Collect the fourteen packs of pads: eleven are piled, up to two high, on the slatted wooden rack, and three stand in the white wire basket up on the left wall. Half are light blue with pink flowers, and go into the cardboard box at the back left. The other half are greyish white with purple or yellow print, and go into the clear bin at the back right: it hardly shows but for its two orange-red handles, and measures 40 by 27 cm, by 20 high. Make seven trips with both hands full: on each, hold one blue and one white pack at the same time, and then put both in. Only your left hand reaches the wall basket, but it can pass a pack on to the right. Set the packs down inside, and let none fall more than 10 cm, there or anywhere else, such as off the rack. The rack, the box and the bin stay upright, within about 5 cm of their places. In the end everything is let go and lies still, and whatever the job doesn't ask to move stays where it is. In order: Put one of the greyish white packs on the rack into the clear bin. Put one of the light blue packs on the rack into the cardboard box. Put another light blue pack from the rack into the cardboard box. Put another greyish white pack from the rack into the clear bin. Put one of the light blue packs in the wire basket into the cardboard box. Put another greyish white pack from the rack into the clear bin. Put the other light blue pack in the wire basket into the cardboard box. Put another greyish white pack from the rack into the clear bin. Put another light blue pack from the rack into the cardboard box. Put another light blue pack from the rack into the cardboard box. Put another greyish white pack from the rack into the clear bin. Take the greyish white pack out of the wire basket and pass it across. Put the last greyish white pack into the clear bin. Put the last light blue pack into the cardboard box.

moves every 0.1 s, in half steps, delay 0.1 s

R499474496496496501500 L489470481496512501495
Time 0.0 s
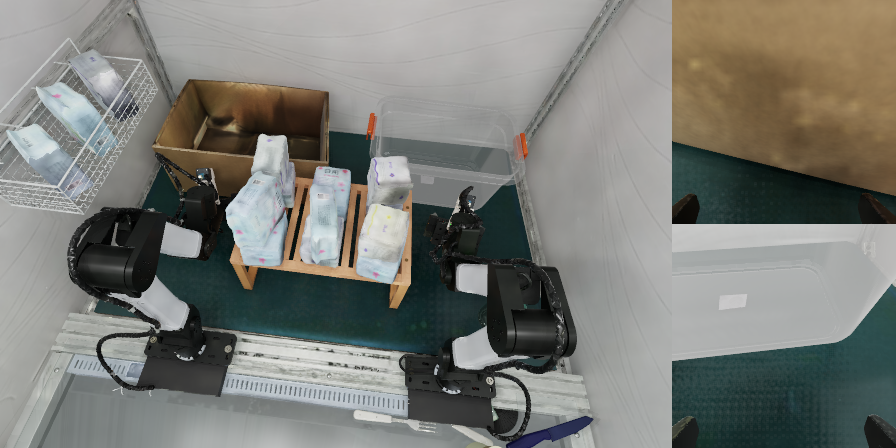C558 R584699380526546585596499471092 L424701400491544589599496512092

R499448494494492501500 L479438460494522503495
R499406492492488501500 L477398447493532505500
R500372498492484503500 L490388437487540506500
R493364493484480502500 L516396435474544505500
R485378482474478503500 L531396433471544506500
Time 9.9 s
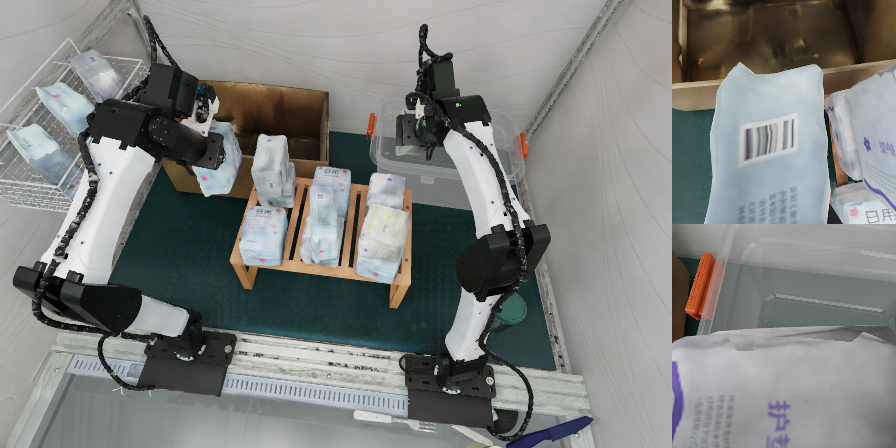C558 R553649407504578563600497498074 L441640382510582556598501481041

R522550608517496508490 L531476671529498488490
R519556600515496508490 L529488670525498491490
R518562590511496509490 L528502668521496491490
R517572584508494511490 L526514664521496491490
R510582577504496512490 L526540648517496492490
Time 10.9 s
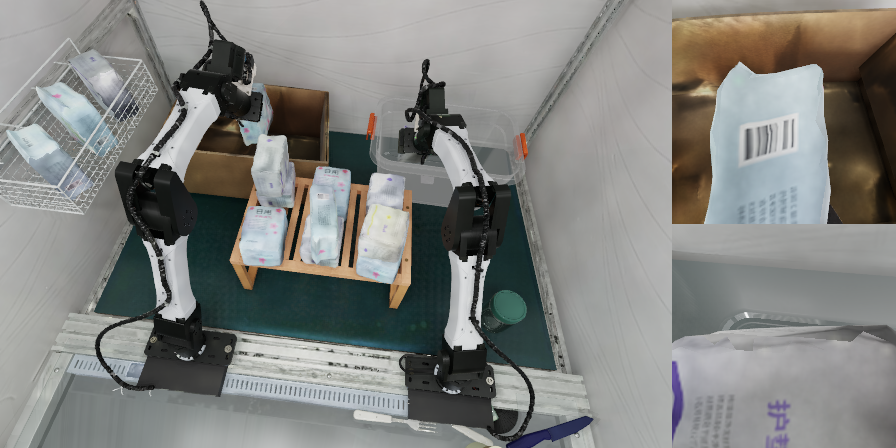C558 R562688434503582557600499495074 L451660437511576564599500483041

R463568523490506501490 L522628576494496497490
R467564512488506502490 L521626570492494499490
R479556507490506501490 L520594560496494499490
R486550504490506503490 L515566552502494498490
R490544503492504503490 L512544541506494497490
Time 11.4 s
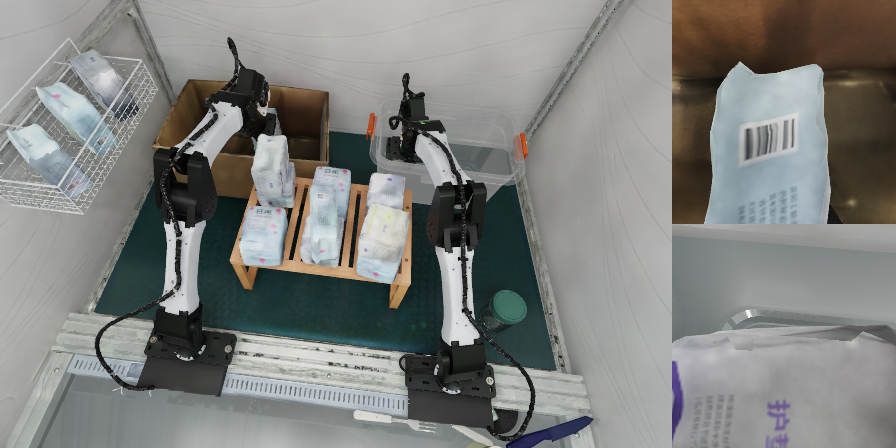C558 R558702439505586551600498493074 L454689448509583555599500485041

R490538503496504503490 L510540531508494497490
R490534501 L509538525508496497490
R490532501 L509540519508496497490
R488534502 L508546511
R488538500 L505550505
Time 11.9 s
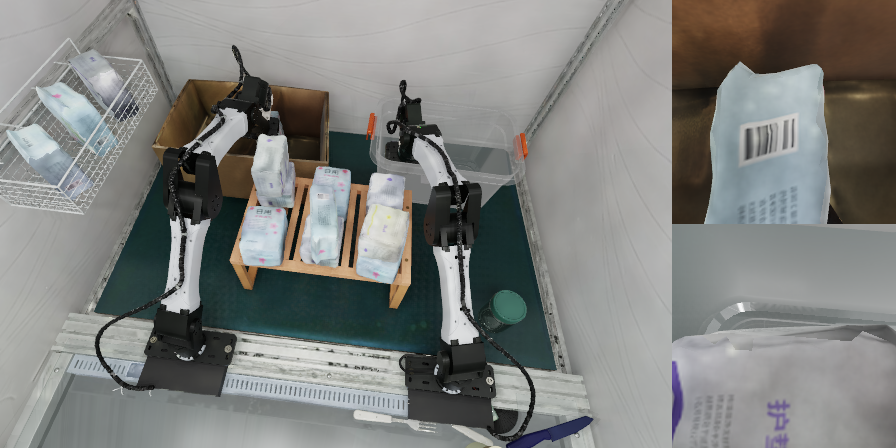C558 R558708439506587548600497492074 L454696453509581557599500486041

R488528502 L505536505
R488522502 L505526505
R488518502 L504518503
R488518500 L504516501
R488518498499502504519 L504518499498498500525
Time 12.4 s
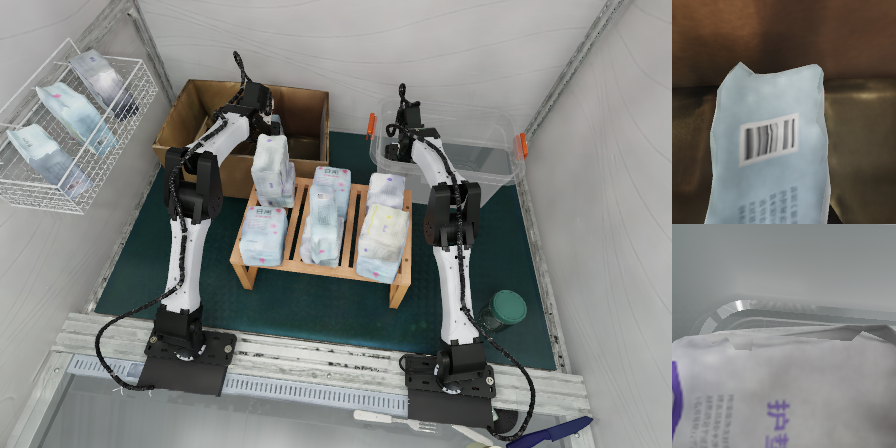C558 R558710439506587549600497492074 L455699453509581558599499486041

R488518498497502504519 L504518499498498500525
R489518495497500504513 L504518499498498500517
R491516495 L504516497
R494508497 L501514496
R496502499 L499510496
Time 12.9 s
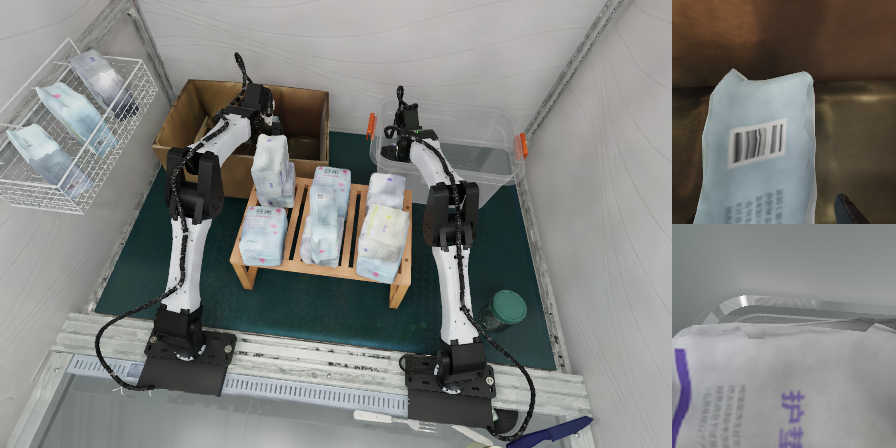C558 R557712439506588548600498491091 L455700454508581559599499487064

L498506498
L500502498
R499482494 L499480492
R499462490 L496458486
R498436484502500500500 L495432478
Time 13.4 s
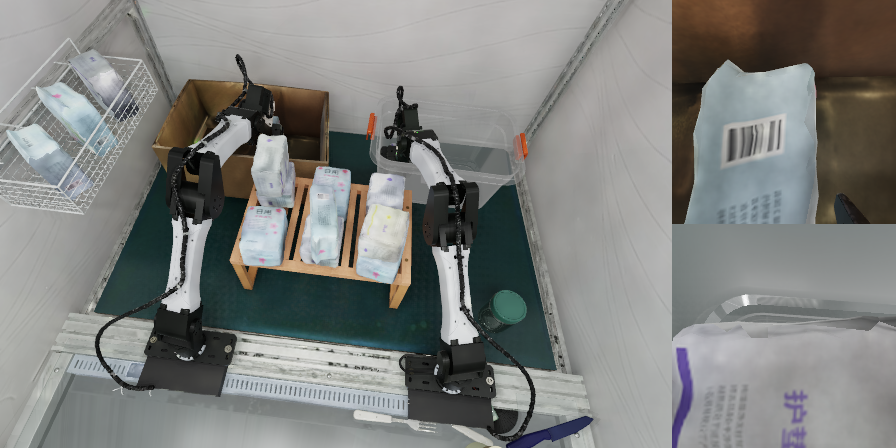C558 R557712439506588548600498491091 L455702453508581558599499487064

R499412480 L496404472
R498394482508500499500 L497382476
R498378484512500498500 L499362480510500497500
R499382490514500500500 L499374490514500496500
R499402492512500500500 L499400490512500496500
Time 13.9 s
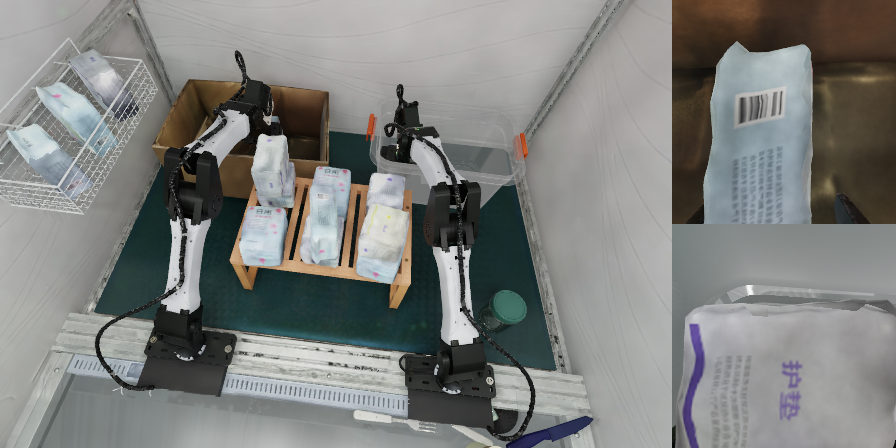C558 R556708437505589546600499492091 L454696450507584554599500487064

R503428494508502499500 L499428492508500497500
R505448491 L499442494506500499500
R505450493 L499440496508500499500
R503448496506500499500 L500438498510500497500
R504448497508500499500 L502442500510500497500
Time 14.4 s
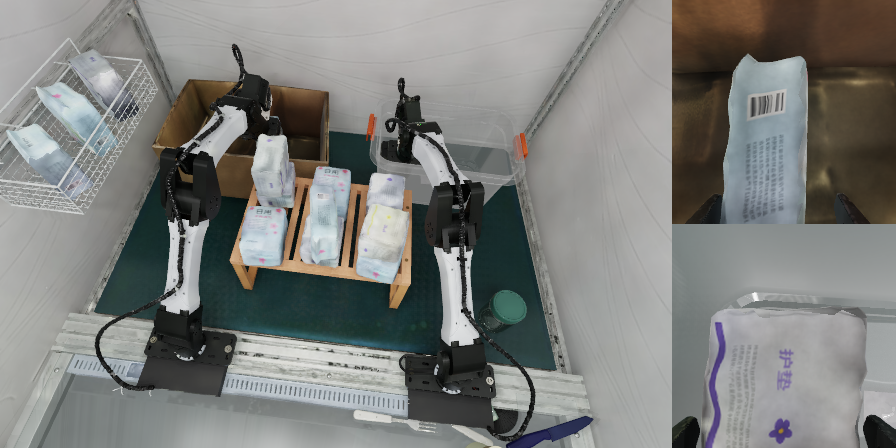C558 R556704436505588547600499492091 L454692449507584554599500487064

R502450502508500499500 L502450500508500497500
R503464504508500499500 L502470502506500499500
R503488504 L502494500
R502506502 L500512498
R500512502 L498516498
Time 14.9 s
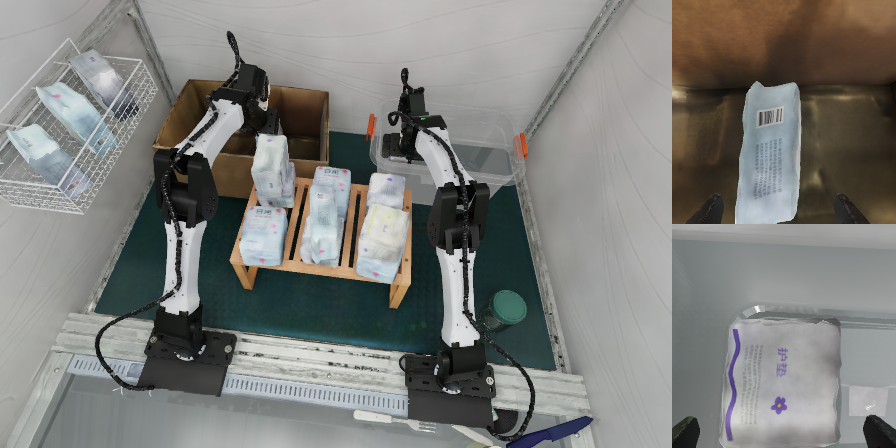C558 R556696436505586551600499491091 L455684449508580559599499487064

R500512502 L498516498
R500512502 L498516498
R500512500 L498516498
R500512500 L498514498
R500512500 L498514500
R500512500 L498510500
R500512500 L500510500
R500512500 L500510500
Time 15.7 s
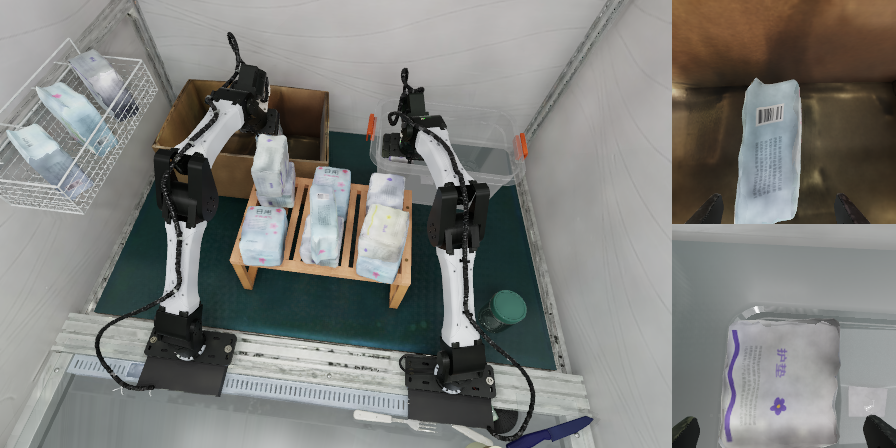C558 R556696436505586551600499491091 L454684449508581558599499487064

R500510500 L500508502
R500506500 L500506502
R500506500 L500506502
R508486497 L497468490
R515466492500500500500 L495430478502500498500
R522438483506500499500 L488384459509498495528
R527410474512502500500 L483340446519494493528
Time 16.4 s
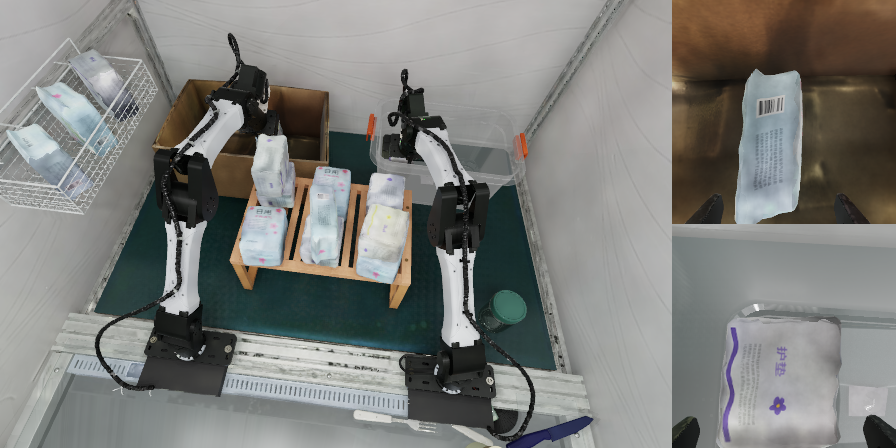C558 R556696435505586550600499492091 L454684447508582556599500487071

R525384462518504502500 L480308428529492490515
R525358460525506505500 L477300420531488488500
R517354459525506505500 L484322413525488489500
R508366455521506505500 L492346412517488490500
R497388444510508503500 L502380395505492493500
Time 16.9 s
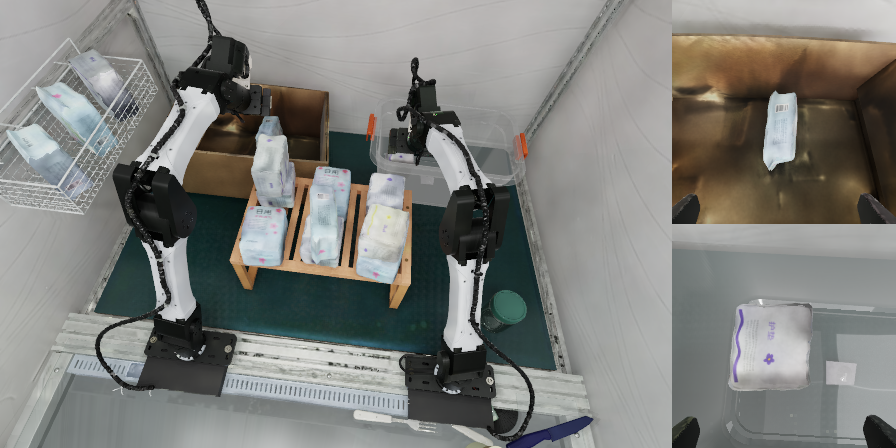C558 R558680427505583556600500492091 L451651435509571570600496492091

R489408431500508502500 L506392380499492496500
R479422418492508501500 L508400360500496500500
R469428407490508501500 L507402344
R469426401490510501500 L506422332502498502500
R470422397492510503500 L506448330496498503500
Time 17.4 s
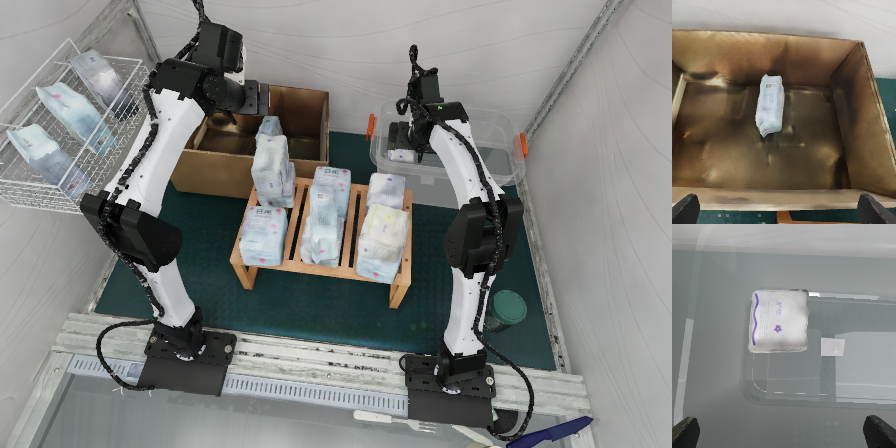C558 R554667416506583555600499490091 L455632411509570571600495492091

R472426395492512503500 L506476336490498503500
R472434395491512505500 L505492342486496504500
R472448395487512506500 L503516342484494504500
R474458395485512506500 L501528342482494504500
R477466402484512504500 L498552349483490506500
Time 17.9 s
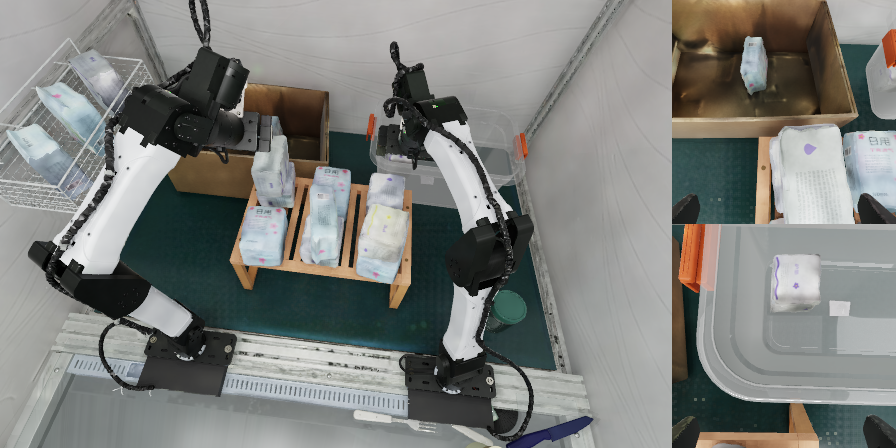C558 R545657400506586550599500489091 L461627379512572568599495487091

R478468408484512504500 L496568361485486506500
R483474418486512504500 L494590382487482508500
R486480425486512504500 L493596402489478508500
R491482433488512502500 L490586429493476505500
R492486439488510502500 L489574447496476503500
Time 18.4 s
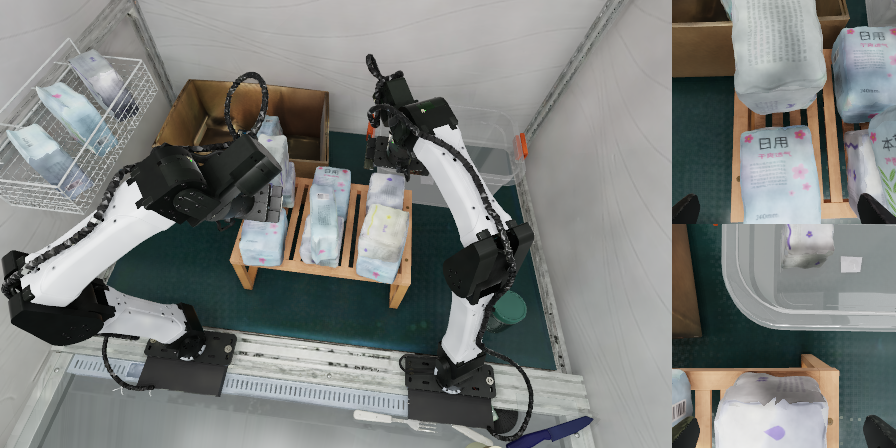C558 R537656386506591541599500487091 L465643351510580559599498486091

R495488444490510499500 L487556461498478502500
R497488450490510499500 L488546467500482502500
R500486454492510499500 L489534475500484500500
R500486458492510499500 L489530477500488502500
R506484467494508501500 L487516490502490502500
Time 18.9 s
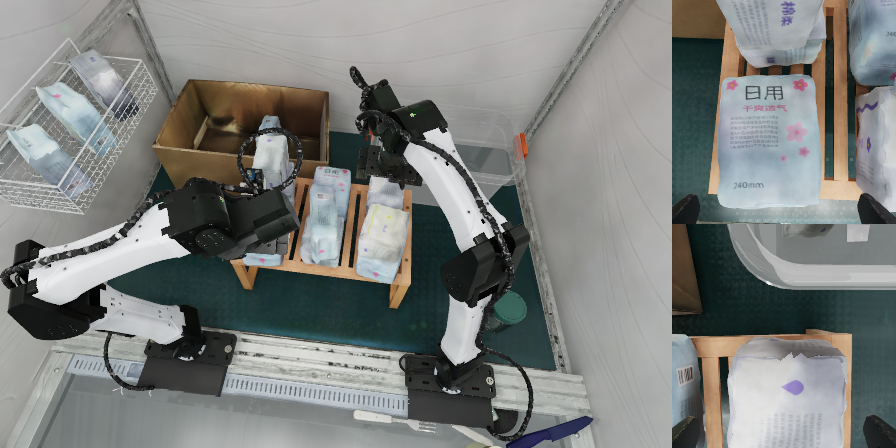C558 R533657379507594534599498485091 L466655342504582557600499493091

R509480475498508500500 L487506496504492501500
R511480480500506500500 L484498502504492503500
R512478482 L484496502504494503500
R512478484 L484498502503496506500
R512478484 L484498502503498506500
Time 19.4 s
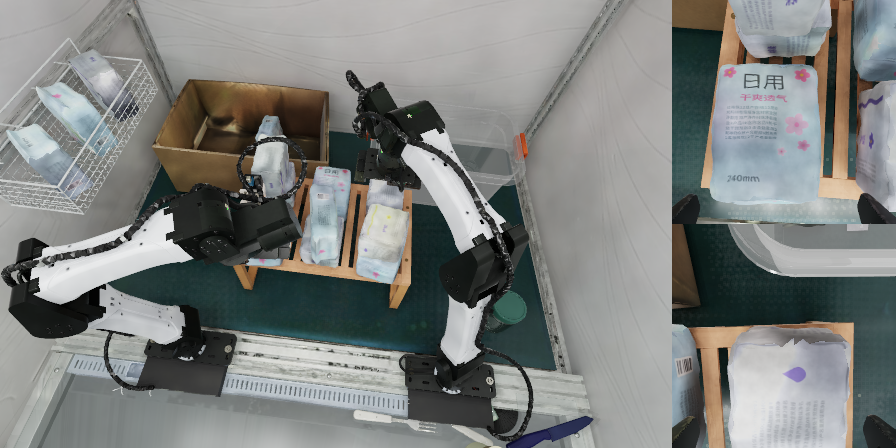C558 R533657378508594532599498483091 L467657341504582557600498496091

R510480487 L486498500503498506500
R507482489 L486498500
R503490494 L490500499
L494502499
R498504502
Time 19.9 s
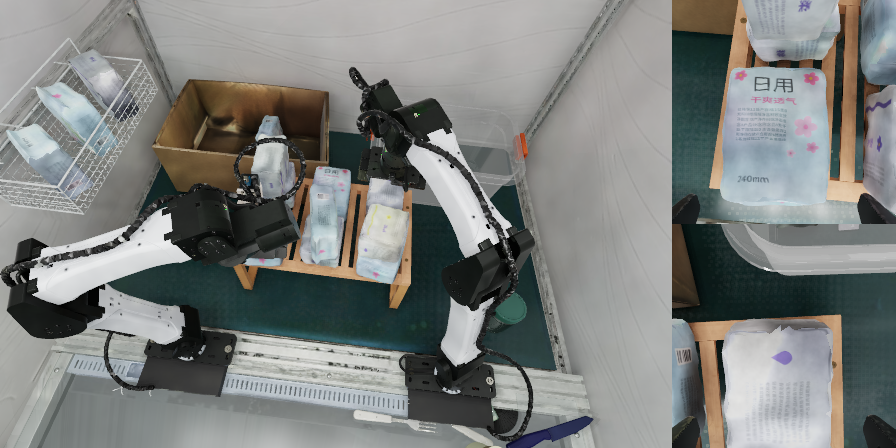C558 R534654375508594533598498481091 L465656342502581558600500498091

R498506502
R498506502
R499506504
R498506502
R498504502
R498504502
R498504502
R498504502
R497524508 L502518512
R498542512498500500500 L501536522500502500500
R498564516 L505558536
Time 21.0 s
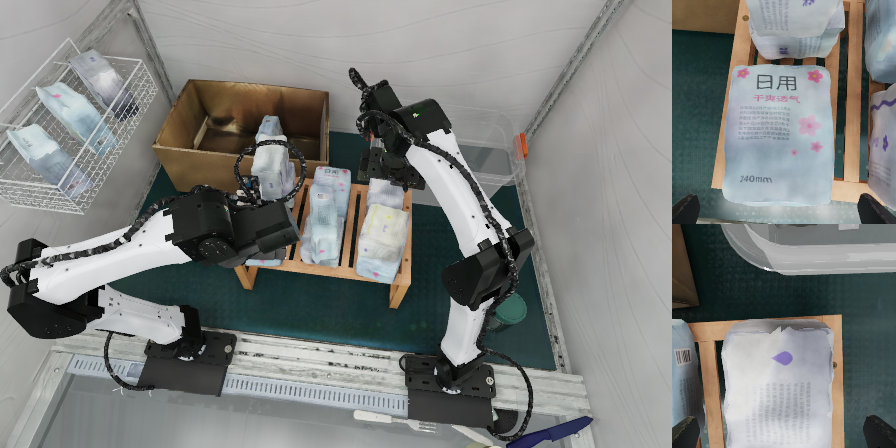C558 R534656376509594532598497481091 L464658342500581558600501498091

R501566520498500502500 L510566547
R500540518 L519544536499506494500
R499528520505500507500 L522544531497508494500
R501528520505500507500 L526540531497508492500
R504532516503500506500 L522542529497506492500
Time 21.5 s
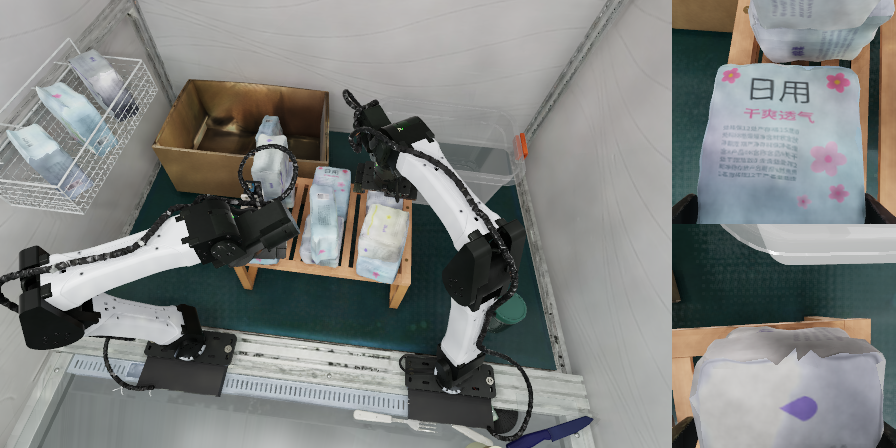C558 R534669378510595529598495481091 L463669348498581559600503499091

R504530512503498506500 L522536525497506492500
R501514510503498506500 L524518517499508492500
R501502506503498506500 L524508511499506492500
R503492504503498506500 L519502508499506492500
R504492499501498506500 L515502506497504494500
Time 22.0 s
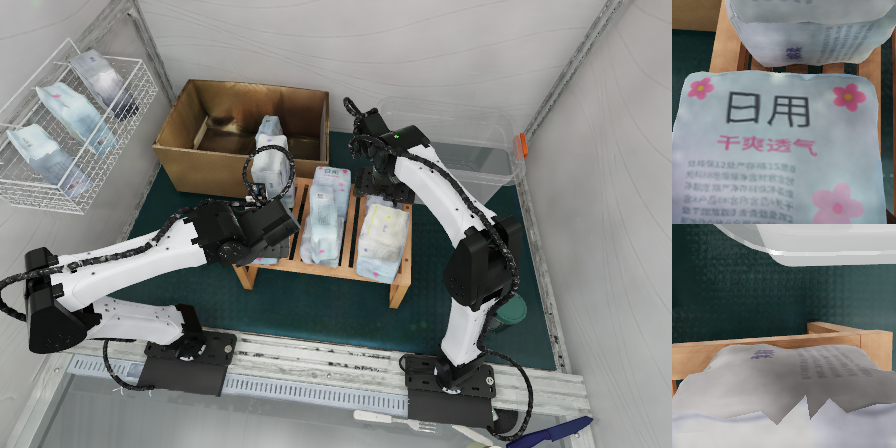C558 R534674379510595529598495481091 L464674351499581559600503498091

R504494499501498506500 L513504504495504495500
R504494499 L512502502495504495500
R504494497501498504492 L510502503497502496492
R501496496500498502492 L508502501498502498492
R499500496500498502484 L506502501498502498484
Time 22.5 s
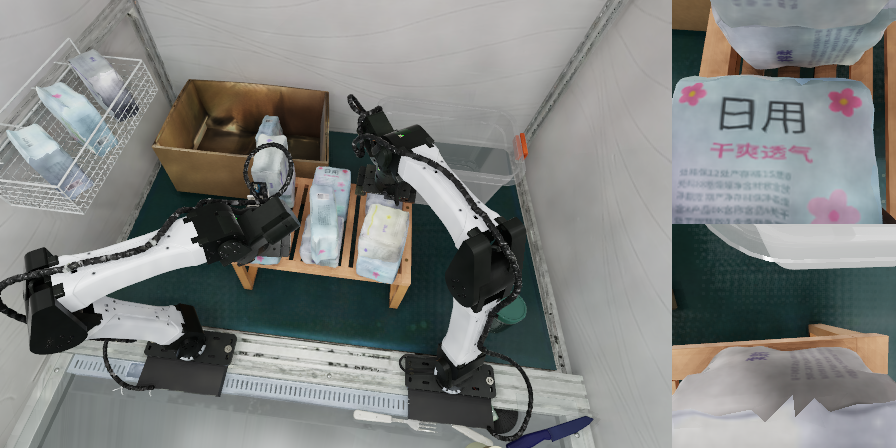C558 R534673380508595530598498481086 L465674352502581558600501496087

R500502498500500500484 L504500501500500498484
R500502500500500500484 L502498500500500498484
R498502502500500500484 L502498500500500498484
R498502502500500500484 L502498500500500498484
R498502502500500500492 L502498500500500500492
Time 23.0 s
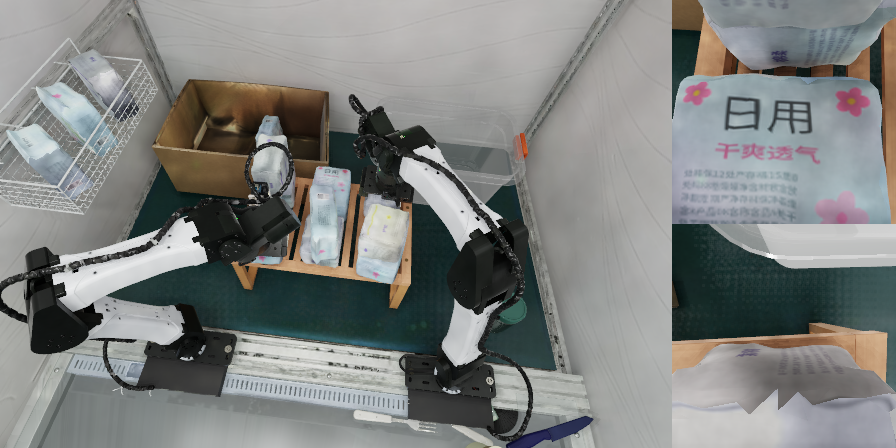C558 R534673379507595531598498482074 L465675352502582558600500496075

R500502502500500500492 L502498500500500500492
R500480500500500500492 L499478496500500500492
R500458500 L499456490
R514430512504500499490 L483432478
R527416525508500497490 L464416469
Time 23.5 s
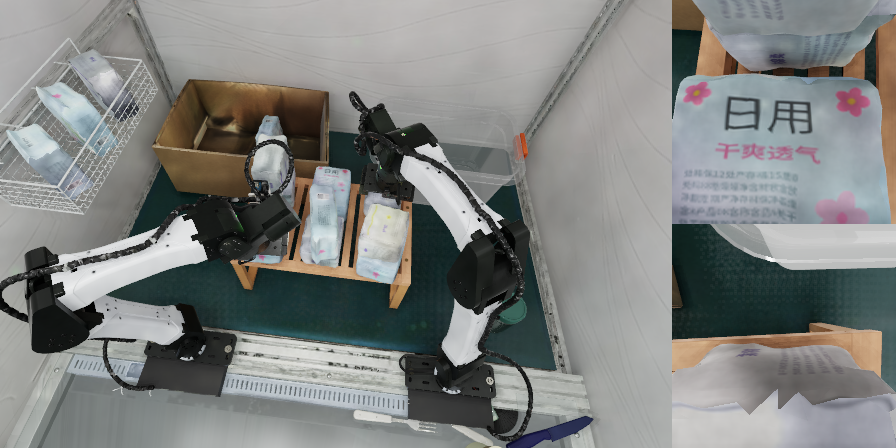C558 R534669380506594532598500482074 L466672352503582557600500495075

R528450516 L462440469
R521488503493500491490 L465464476
R509514493489498491490 L474486487501496506490
R506516497491500493490 L483494494503496506490
R504510499495500495490 L490490497
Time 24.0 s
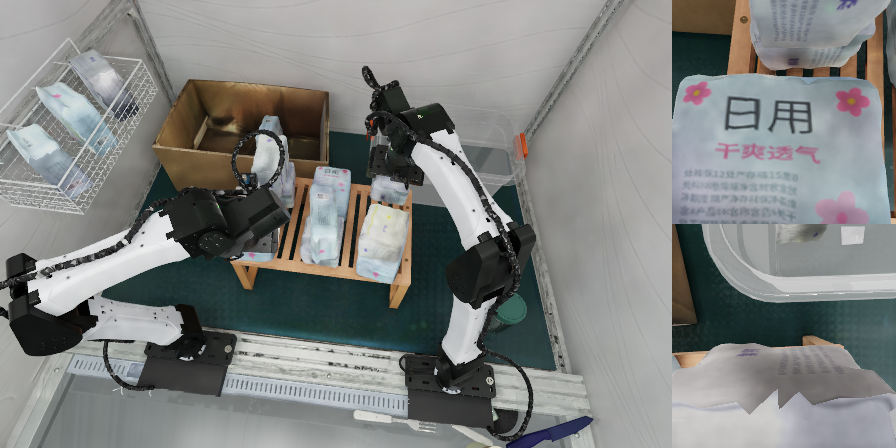C558 R537659382506593536598501482074 L462664348503583556600499495074

R502506502495500495490 L492490499
R502506502 L492488503
R503504504 L493488505
R504500501 L495490505
R504496501 L497494504
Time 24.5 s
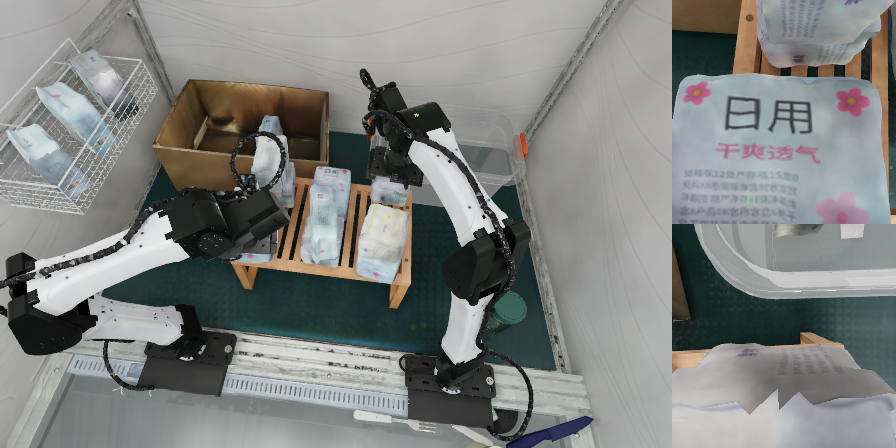C558 R538661382508594533598498482074 L461663347502582557600500496074

R502496502 L498496502
hold
hold
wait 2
R519488522508500499490 L464484485
R540476541514498498490 L428468471
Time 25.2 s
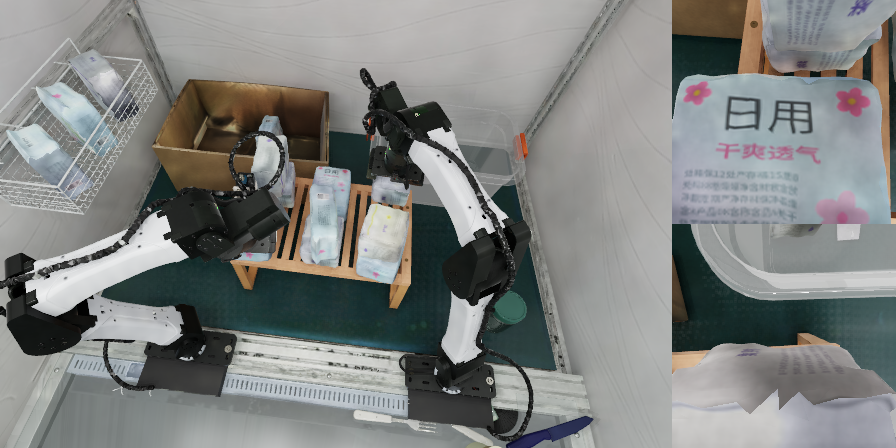C558 R538661382509594533598498482074 L461663348501581558600501497074

R564464568524498497490 L394458492500500498490
R578458586530498496490 L378458520498498502490
R581458596534494496490 L398474570495500507490
R576456601536492495490 L439486601493514507490
R575458605538490495490 L484498635493526505490
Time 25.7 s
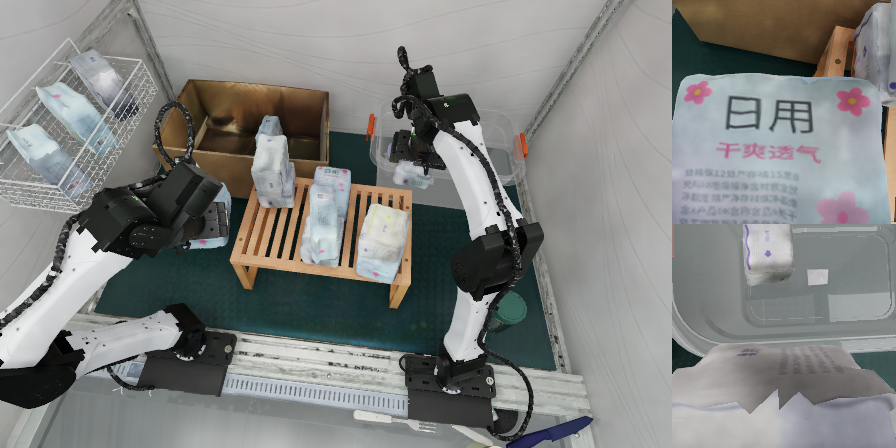C558 R553655393511589544598497480074 L436653351495579561599498511074

R573458607538490497490 L509496660498534498490
R571472610536488497490 L523490674503536494490
R571482612534488499490 L524484680511532490490
R567508606528490500490 L522482683515528492490
R564526602522490501490 L520480681517524492490
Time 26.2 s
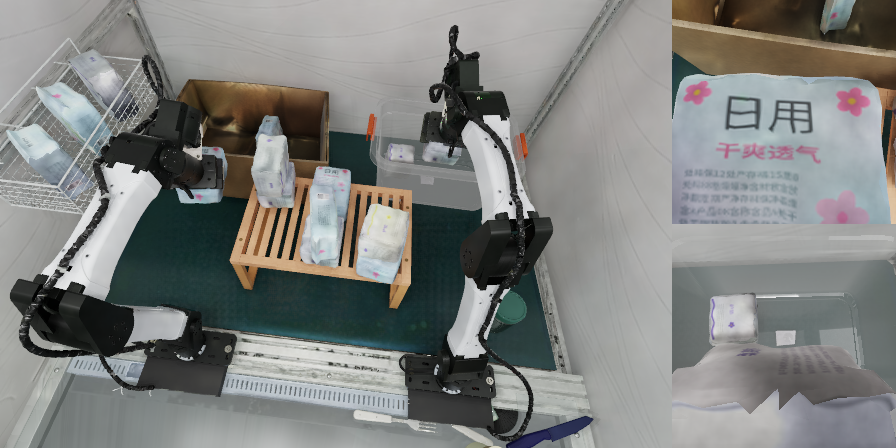C558 R572653410515581557598496480074 L431655380495584554600503505074

R558546589514492502490 L516484681515520492490
R555562577509492505490 L512490682513518492490
R553570568505494505490 L508498679511516492490
R553574562505496505490 L505504675511514492490
R552578556503498506490 L502528665511514494490
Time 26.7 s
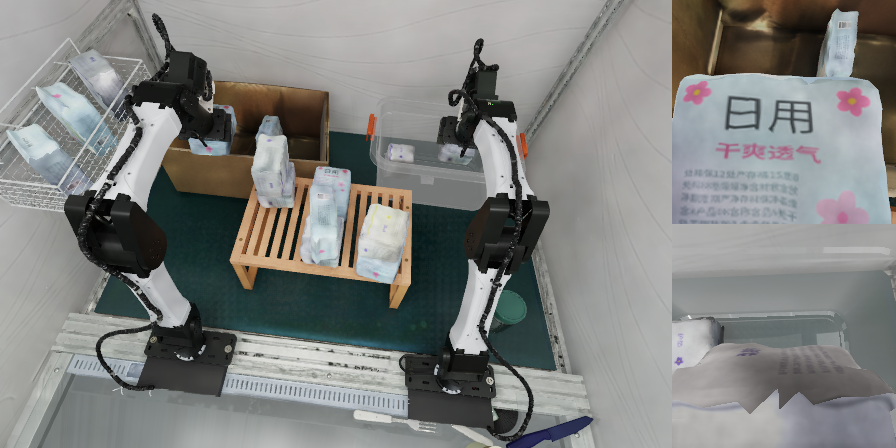C558 R587668422516582556598495480074 L431655415498582557600503500074

R551584552501498506490 L500550653510514497490
R552588543499498506490 L492590620504512499490
R552588540499498508490 L483616601502510500490
R547578536501498508490 L467630559488504498490
R541566537503498508490 L454638534475500495490
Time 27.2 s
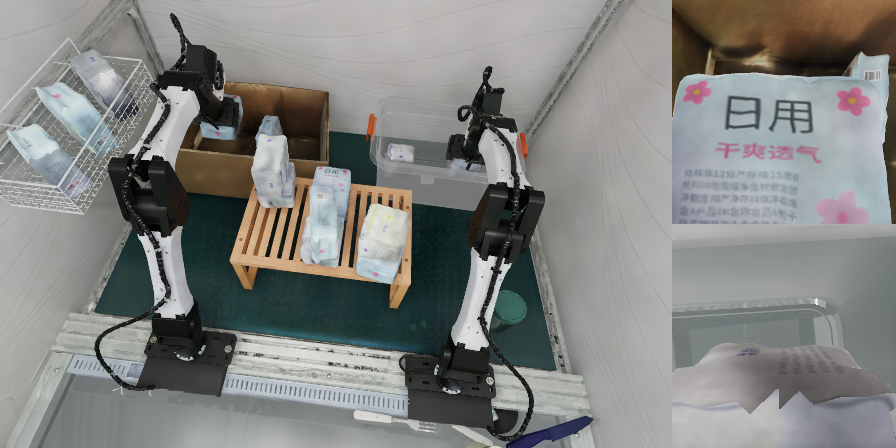C558 R599690426516587547597495477074 L428670438497583555600506497074

R530554540505498507490 L451636509462498491490
R520548544507496507490 L451626494458496487490
R512542543507496507490 L463606483460498487490
R507540539507496505490 L476594475462500487490
R505532536509496505490 L491586475468502486490
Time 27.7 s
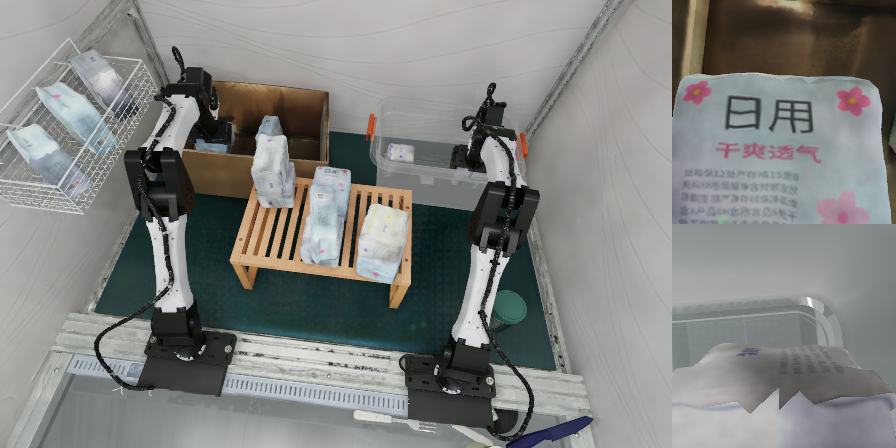C558 R606704430514589543597496476074 L417694440494594535600505502074

R502528532509496505490 L497584476474504487490
R502522532511496505490 L503576479480504489490
R502518532511498505490 L504568483486504488490
R500516528511498505490 L504568485489502489490
R499514526511498505490 L505570489490502489490
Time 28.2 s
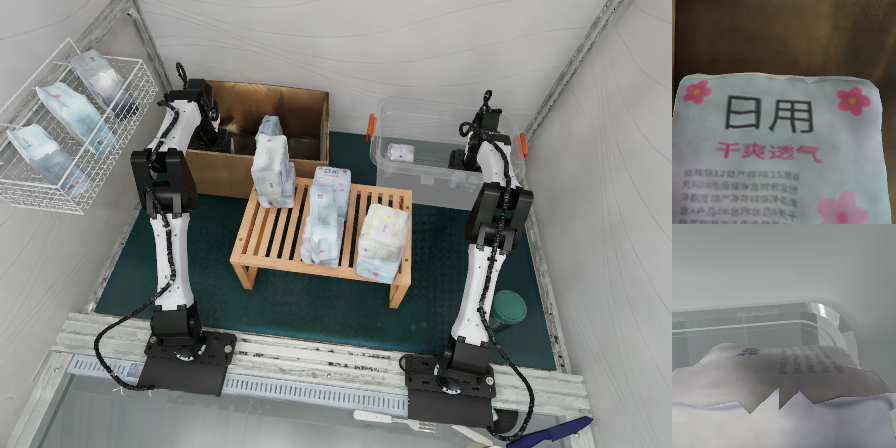C558 R607712433514589542597496477074 L415704437495597524600504502074

R499506524511498505490 L503554496494502489490
R499504522509498505490 L504542499496502488490
R496506519509498505490 L504536497496502488490
R496506515507498505490 L503536496496502488490
R496506513507498505518 L505536495496502488519
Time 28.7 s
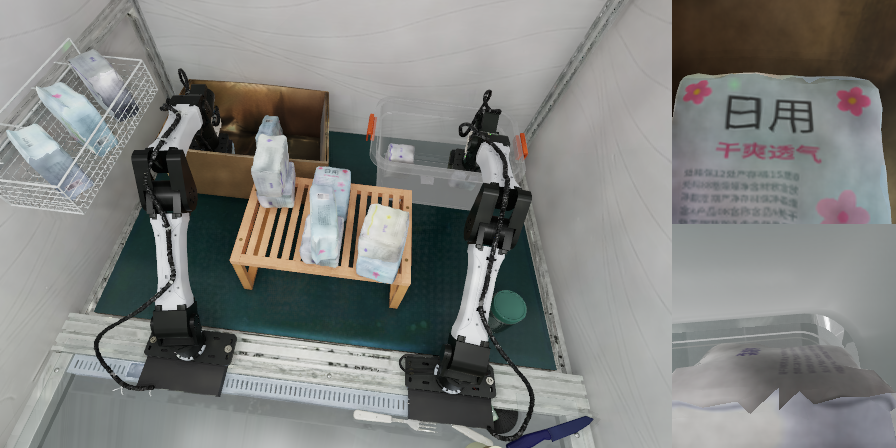C558 R607712435514589544597496477074 L415707437495597523600504502074

R495508511505498505518 L505534493495502491519
R497508508505498505513 L504524497497502492514
R497510504 L504516497497502494500
R498510500 L505516495
R499510496 L503512496
